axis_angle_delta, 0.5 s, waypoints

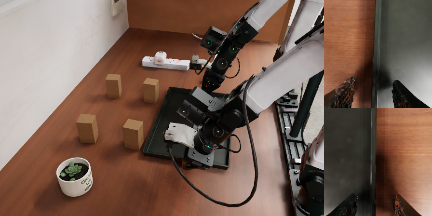R 277 -195 18, 41 19 -89, -1 -98 -21, 37. L 288 159 18, 40 -20 -90, -1 -98 21, 37. Camera 242 695 571, 17 -79 -58, -98 -21 0

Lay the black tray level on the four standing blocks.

right position: 0.8 0.1 0.1; rotation: 0.49 -0.66 0.57 0.3; gripper: 0.0
left position: 0.5 -0.2 -0.2; rotation: 0.24 0.00 -0.97 1.4; gripper: 0.0
